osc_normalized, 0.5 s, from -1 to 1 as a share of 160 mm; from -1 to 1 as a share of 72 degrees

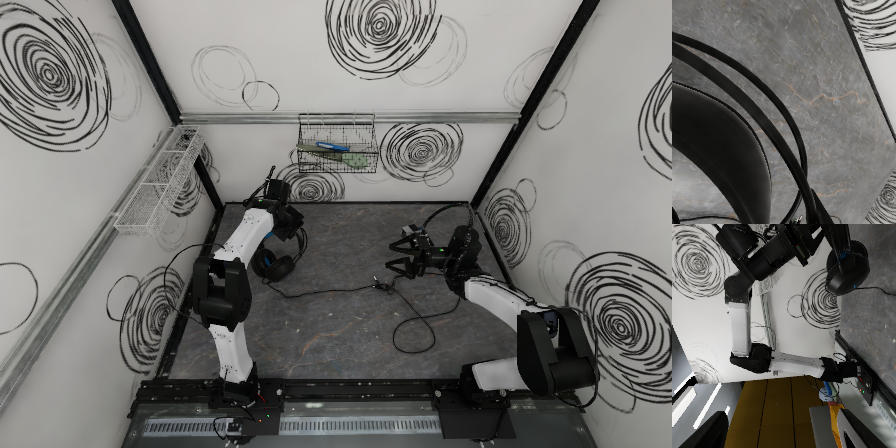R 282 -92 274, 3 100 0, -10 0 -100, 74. L 467 190 170, 44 -26 -86, 60 -64 49, 25. Camera -131 59 899, 65 0 -76, -1 -100 0

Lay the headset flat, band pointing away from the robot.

[-0.002, 0.000, -0.006, -0.001, 0.006, 0.000, -0.62, 0.045, 0.472, -0.419, 0.196, 0.276, 0.179, 1.00]
